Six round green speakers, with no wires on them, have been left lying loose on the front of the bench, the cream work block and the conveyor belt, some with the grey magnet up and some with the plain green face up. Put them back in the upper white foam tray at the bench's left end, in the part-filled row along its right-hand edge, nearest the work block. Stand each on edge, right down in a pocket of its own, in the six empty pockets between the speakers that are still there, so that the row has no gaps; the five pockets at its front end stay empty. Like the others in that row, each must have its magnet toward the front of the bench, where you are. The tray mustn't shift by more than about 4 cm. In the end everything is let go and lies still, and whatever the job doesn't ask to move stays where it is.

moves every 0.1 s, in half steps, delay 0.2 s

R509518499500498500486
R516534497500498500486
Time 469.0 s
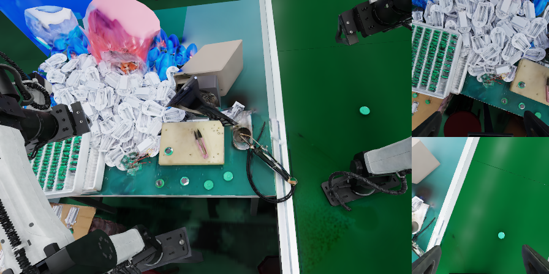C562 R573617371487588545595499530094 L401618320485589543595501531094

R532566492502494501474
R541576491509488503480
R552592490517482506474
R554602497525476506484
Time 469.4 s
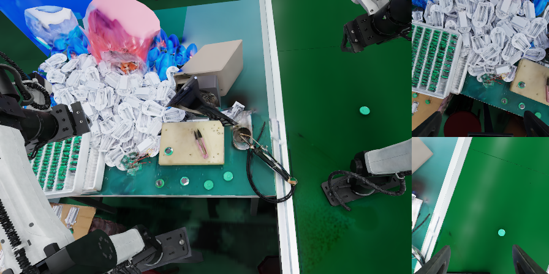C562 R577627369487591540596500529067 L401618320485589543595501531094

R556610504534470505490
R554610510541466503500
R554604516549466500500
R556600521553466495500
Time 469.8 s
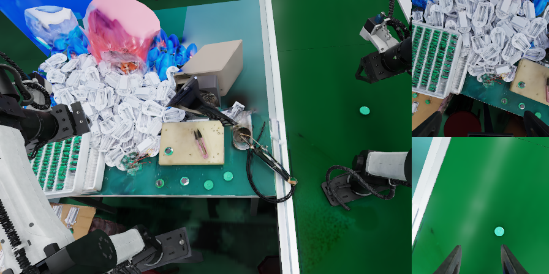C562 R587647364483590539595504531046 L401618320485589543595501531094

R551588524552470490500
R546578526550472489500
R535564529541476491500
R528556524532482492500
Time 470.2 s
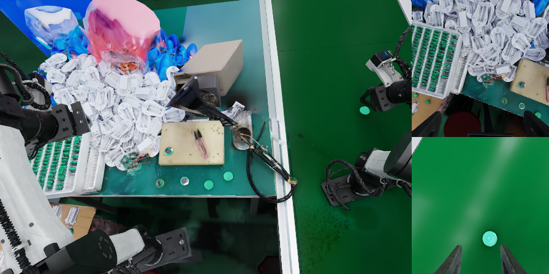C562 R598672360477583551592501539045 L401618320485589543595501531094

R515534524526484492500
R508522520522488493500
R502506518516492495500
R500498513513494500500
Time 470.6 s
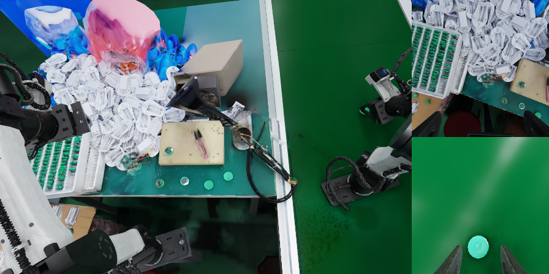C562 R602684361476578557589495545045 L401618320485589543595501531094

R497494508510496501500
R494496504507496504500
R493496502505496504500
R491496501504496506500
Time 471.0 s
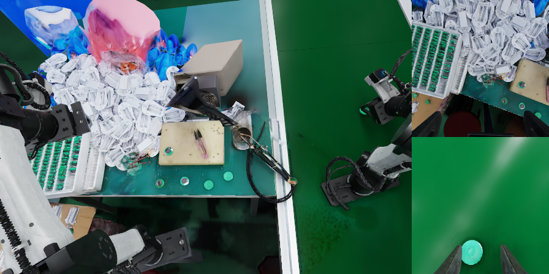C562 R603684363477577560588490546045 L401618320485589543595501531094

R492498499503498505500
R494500498
R496502499
hold
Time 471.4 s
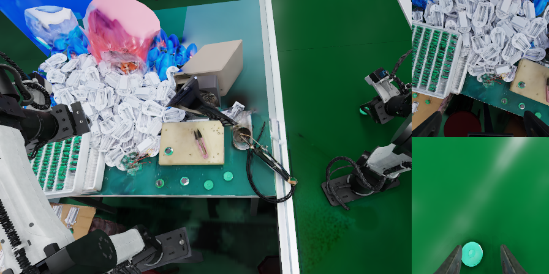C562 R602684363476575562588490547045 L401618320485589543595501531094

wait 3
R501502498497500501500
R499504496495500503500
R498512493492500506500
R499514491491500508500
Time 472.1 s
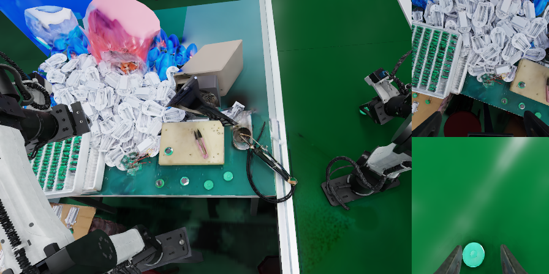C562 R602684363475575561588491547045 L401618320485589543595501531094

R497518490489500509500
R495516490490500509500
R496510494491500508500
R497506497494500506500
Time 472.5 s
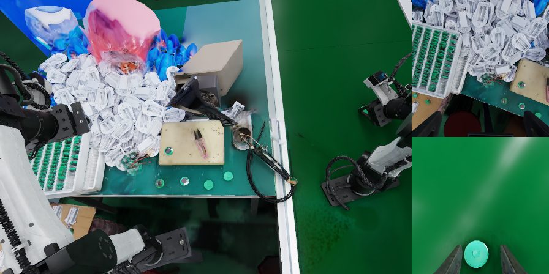C562 R602687362472576558588496547045 L401618320485589543595501531094

hold
R498498499
R500496500
R500496500
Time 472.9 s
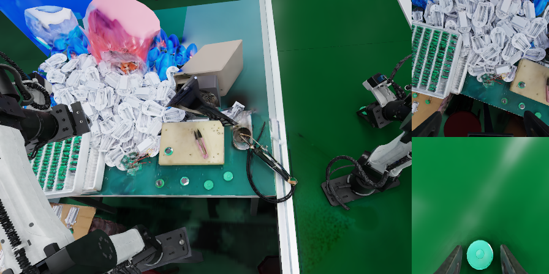C562 R601689361471577557588499547045 L401618320485589543595501531094

R500496500
R500496500
R500496500
R500494500
R501494503
R501496503
hold
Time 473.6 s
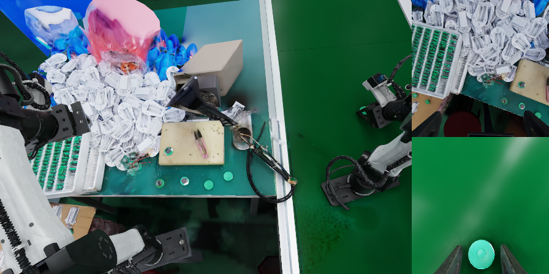C562 R601689361470577556588501547045 L401618320485589543595501531094

hold
hold
R500500500500500500495 L518504496501500498500
R500504500497500501495 L537508491501500496500
R500504500497500501494 L573516483513498475493
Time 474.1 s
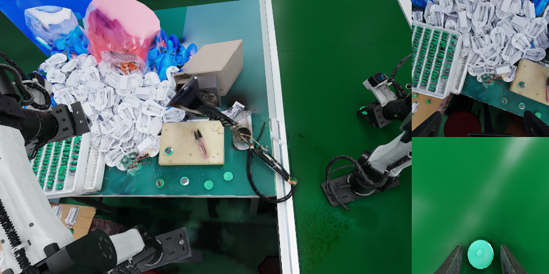C562 R601689361470577556588501547044 L401618320485589542595501531094

L601512477526496456493
R499502497500500500494 L634514472533494420473
L662514477538496393476
R499502497500500500487 L680512481527502370467
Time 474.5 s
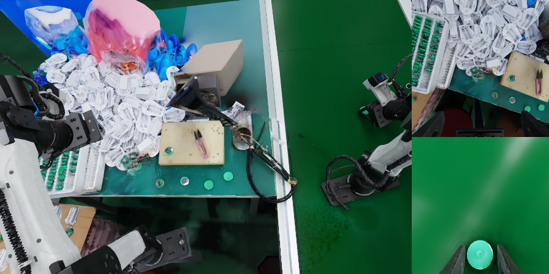C562 R601689361469577555588501547037 L411624316496590544594489531082

R499502497500500500489 L685504483518506358479
R495486496500500500494 L675488489508512372487
R489470496500500500495 L663478492501514386500
R463442490500500500495 L626468503504512421500
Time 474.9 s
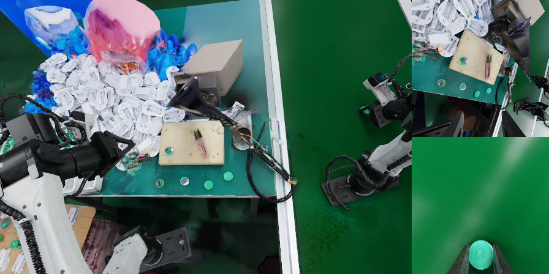C562 R601689361469577555588501547028 L436632311543575551572438531043

R441418486 L590468509505506447500
R407406477502496501506 L549466512507500467500
R385408465497494503500 L526470511506500477500
R374418455494486504500 L515474507506500483500
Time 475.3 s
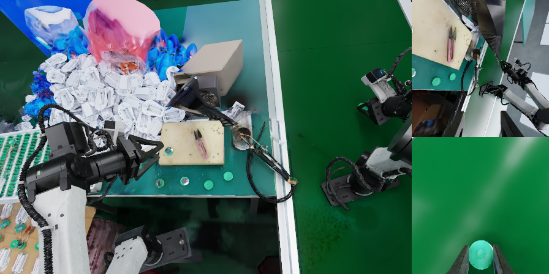C562 R595680360469576557587498550028 L454633310569556547547417530041

R373422451494482506500 L513478500504502487500
R378426450496478507500 L513482498504504489500
R379428453499474508500 L512484496503504491500
R379428457503468510500 L512486496503504492500
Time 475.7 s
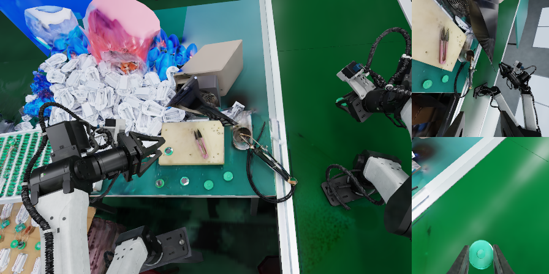C562 R572664355458573554577497564028 L455631312570552549543415530041

R379426463505466510500 L508490496502504494500
R377424469509462511500 L506494496
R376420475513460513500 L503498499
R371418482515458518500
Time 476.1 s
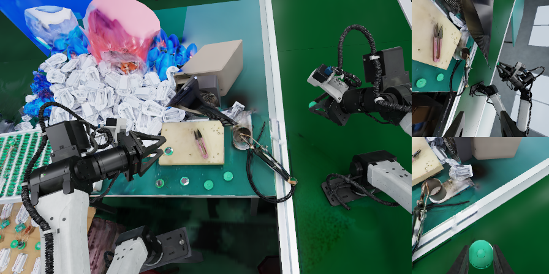C562 R549653345440569539555500584028 L456630311573549548540413529041

R362416489518454523500
R353416490518450529500
R344412485516444533500
R335414476512438538500
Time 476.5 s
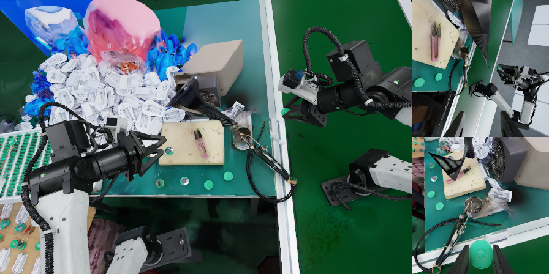C562 R531646338428566520529502596028 L456629311573548548539412528041

R332416466511432542500
R329422455509430543500
R329428449509428543500
R330442442505430542500
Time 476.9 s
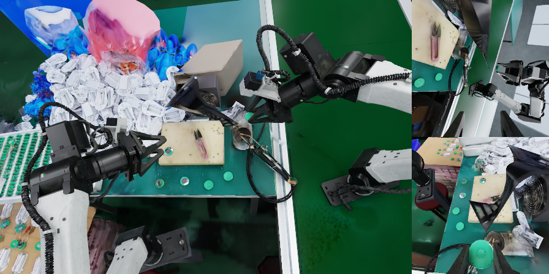C562 R504640332420558489492508599028 L456629311573548548539412528041

R335454438504432539500
R354464440503446535500
R370470441504458531500
R404468453506474525500
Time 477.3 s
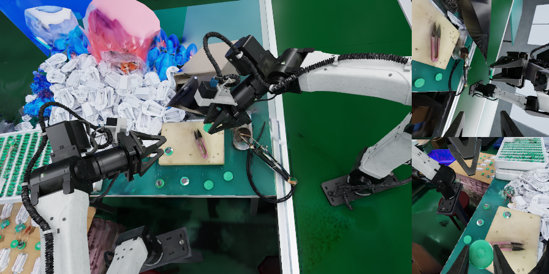C562 R478637324422548459458509590028 L456629311573548548539412528041

R427466465506486521500
R453468482506494519500
R469472492506498515500
R477480499504500512500
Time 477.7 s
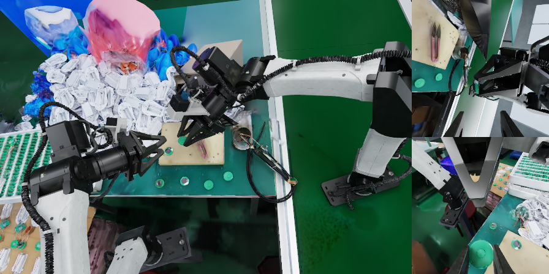C562 R465637317426543448445507583028 L456629311573548548539412528041

R479482499502502511500
R480484497503502510500
R482486498503500510500
R484490499502500507500
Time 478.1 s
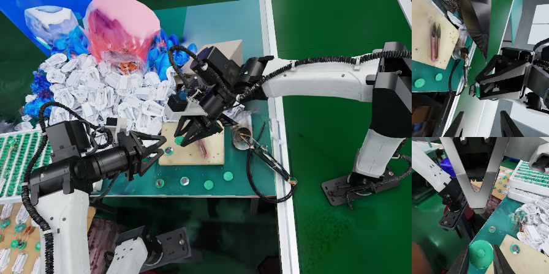C562 R463635316426542448444504583028 L456629311573548548539412528041

R489492502503502505500
R493492502
R496494501
R497496501
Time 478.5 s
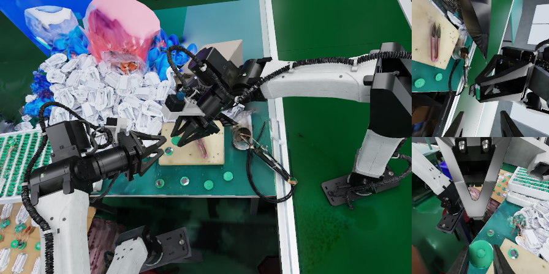C562 R461634316425540448444503583028 L456629311573548548540412528041

hold
R501500504
hold
hold
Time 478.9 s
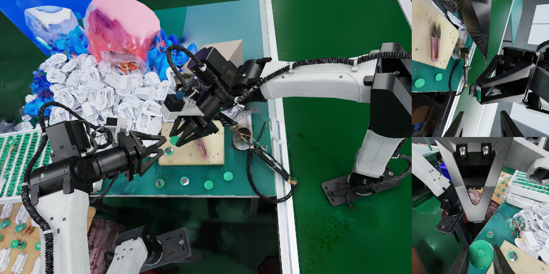C562 R461633316424539448444502583028 L456629311573548548540412528041

hold
hold
hold
R500494494499498502500
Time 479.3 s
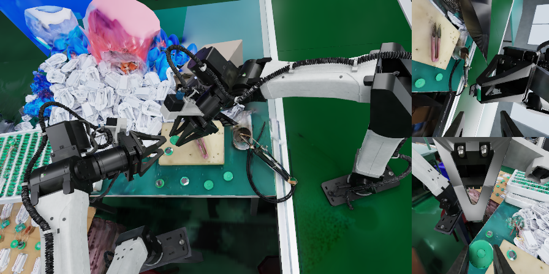C562 R461633316424539448444501583028 L456629311573548548540412528041

R496488486501496503500
R490482480503494505500
R484474473502492507500
R482480477502492507500
R480488483501494504500
R485500489
R488506492
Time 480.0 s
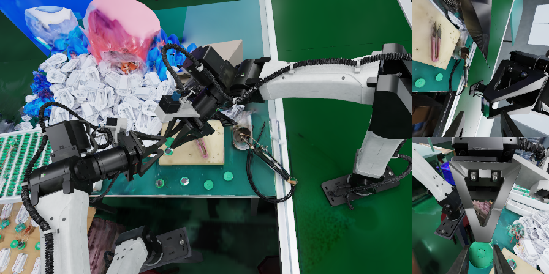C562 R459629313424537447442498581027 L456629311573548548540412528041

R491508495
R492506497
R492506499
R494506498
